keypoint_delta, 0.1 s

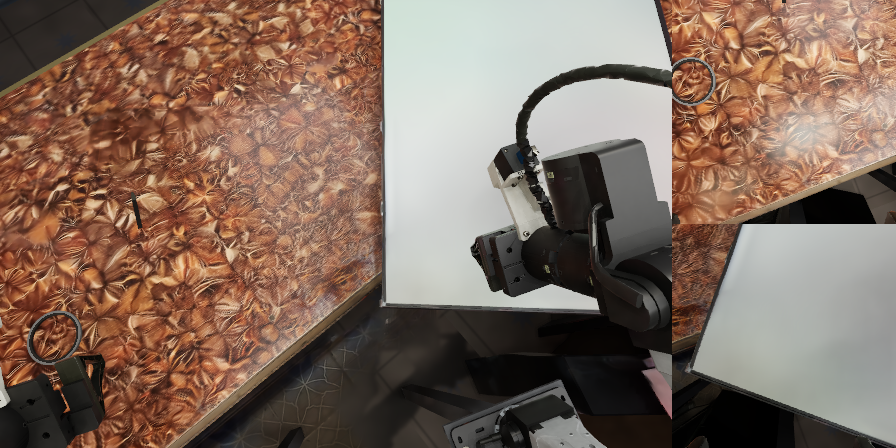R 199 502 142, -13 92 38, 95 0 32, 66. L -290 454 -12, -14 89 44, 95 -1 32, 93. Camera 764, -1 95 32, 100 1 0

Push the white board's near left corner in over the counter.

R467543467533495532501495494
